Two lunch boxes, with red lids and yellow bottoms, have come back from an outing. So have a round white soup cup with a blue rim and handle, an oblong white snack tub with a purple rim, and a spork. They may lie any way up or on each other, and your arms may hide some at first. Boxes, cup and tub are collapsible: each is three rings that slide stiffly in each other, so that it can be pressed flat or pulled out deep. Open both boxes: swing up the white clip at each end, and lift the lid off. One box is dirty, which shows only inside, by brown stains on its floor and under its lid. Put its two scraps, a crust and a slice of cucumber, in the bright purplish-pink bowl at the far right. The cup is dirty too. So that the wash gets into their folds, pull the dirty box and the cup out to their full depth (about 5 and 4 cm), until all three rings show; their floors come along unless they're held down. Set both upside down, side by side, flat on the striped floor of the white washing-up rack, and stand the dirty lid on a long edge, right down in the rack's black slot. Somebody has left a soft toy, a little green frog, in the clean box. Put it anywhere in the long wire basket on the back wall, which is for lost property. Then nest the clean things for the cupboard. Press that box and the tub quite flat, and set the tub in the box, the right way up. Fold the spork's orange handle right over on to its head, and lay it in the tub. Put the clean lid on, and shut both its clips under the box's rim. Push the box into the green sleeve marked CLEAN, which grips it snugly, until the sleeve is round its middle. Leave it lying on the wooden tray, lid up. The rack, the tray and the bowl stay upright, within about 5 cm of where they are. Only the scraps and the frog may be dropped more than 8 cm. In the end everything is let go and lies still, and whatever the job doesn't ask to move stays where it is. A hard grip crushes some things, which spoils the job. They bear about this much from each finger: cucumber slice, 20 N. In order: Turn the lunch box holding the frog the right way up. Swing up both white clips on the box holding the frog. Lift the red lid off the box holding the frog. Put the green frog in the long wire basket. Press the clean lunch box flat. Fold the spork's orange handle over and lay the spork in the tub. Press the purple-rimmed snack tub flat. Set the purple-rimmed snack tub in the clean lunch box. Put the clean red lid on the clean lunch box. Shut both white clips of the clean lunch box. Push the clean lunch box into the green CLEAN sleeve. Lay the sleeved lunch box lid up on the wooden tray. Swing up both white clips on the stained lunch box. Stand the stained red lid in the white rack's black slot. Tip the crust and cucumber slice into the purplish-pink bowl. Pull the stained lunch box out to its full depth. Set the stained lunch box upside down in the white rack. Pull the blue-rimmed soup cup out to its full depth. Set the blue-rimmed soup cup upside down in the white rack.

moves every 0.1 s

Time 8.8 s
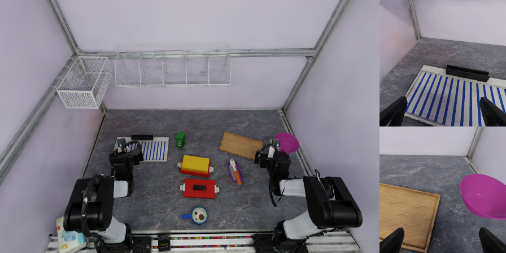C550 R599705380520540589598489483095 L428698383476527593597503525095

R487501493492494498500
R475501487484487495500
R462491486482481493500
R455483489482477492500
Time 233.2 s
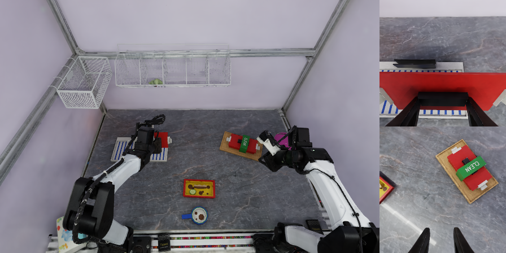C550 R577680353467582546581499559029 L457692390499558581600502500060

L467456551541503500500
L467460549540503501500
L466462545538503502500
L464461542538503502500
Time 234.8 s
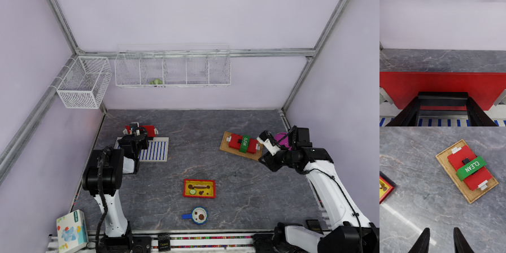C550 R577680353467582546581499559029 L439702410500524597600500500060

L496478503511500503500
L497480503510500502500
L499483503508501501500
L500488502505501501500
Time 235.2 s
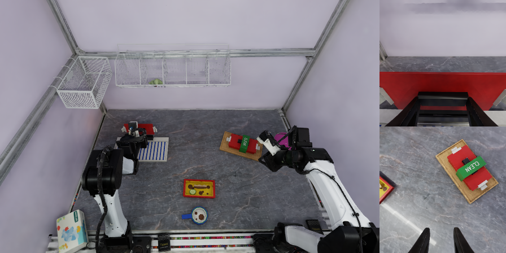C550 R577680353467582546581499559029 L438698410499517599600502500060

L500493501
L500497500
hold
hold
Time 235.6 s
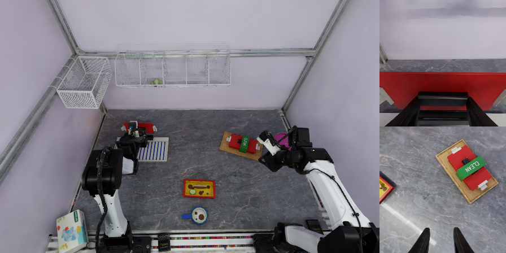C550 R577680353467582546581499559029 L438696411500515599600502500060

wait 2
L500503500
L500506500
L500509500
L500512500
L500515500
L500516500
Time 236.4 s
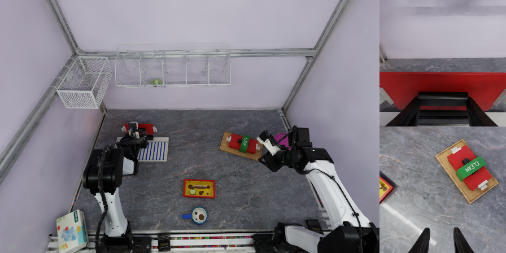C550 R577680353467582546581499559029 L438698410500515599600502500060

L500513500
L500512501
L500512501
L500513501
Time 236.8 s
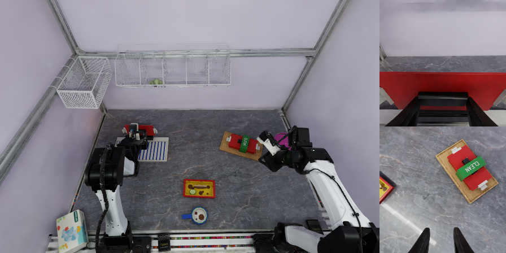C550 R577680353467582547581499559029 L438701410500515599600502500060

L500513500
L500512500
L500512500
L500511500
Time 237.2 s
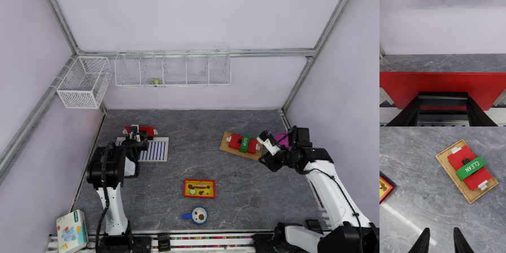C550 R577680353467582547581499559029 L438704410500515599600502500060

L500512500
L500512500
L500512500
L500513500
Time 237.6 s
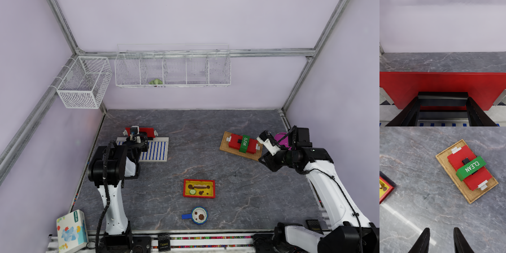C550 R577680353467582547581499559029 L438706410500515599600502500060

L500512500
L500511500
L500512500
L500512501
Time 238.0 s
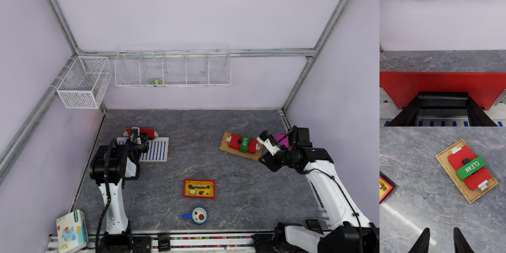C550 R577680353467582547581499559029 L438709410500515599600502500060

L500511501
L500508501
L500506501
L500505501
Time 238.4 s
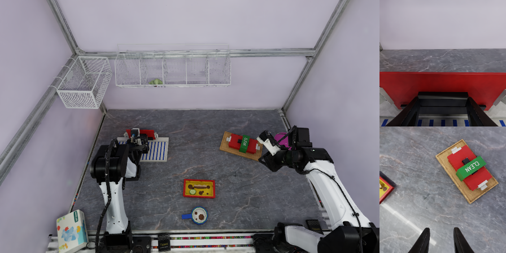C550 R577680353467582547581499559029 L438710410500515599600502500060

L500505501
L500505501
L500505501
L500505501
L500504501
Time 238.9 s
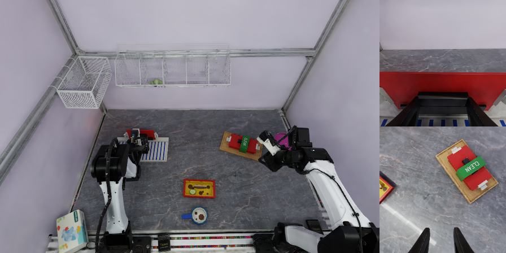C550 R577680353467582547581499559029 L438710410500514599600502500060

L500504501
L500503501
L500504501
L500504500
